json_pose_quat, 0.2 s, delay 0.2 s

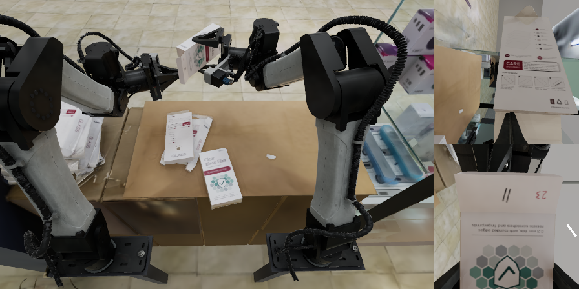R 469 29 207, 20 98 -1, 2 1 100, 81. L 415 78 185, 32 -95 -2, 9 1 100, 0. Camera -85 -5 555, 58 -3 -82, -2 -100 2
{"right": {"position": [0.469, 0.029, 0.207], "rotation": [0.064, 0.076, 0.706, 0.701], "gripper": 0.081}, "left": {"position": [0.415, 0.078, 0.185], "rotation": [0.696, 0.698, 0.146, 0.085], "gripper": 0.000}}

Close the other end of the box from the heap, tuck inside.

{"right": {"position": [0.485, -0.003, 0.206], "rotation": [0.088, 0.100, 0.703, 0.698], "gripper": 0.078}, "left": {"position": [0.414, 0.082, 0.200], "rotation": [0.699, 0.694, 0.133, 0.104]}}
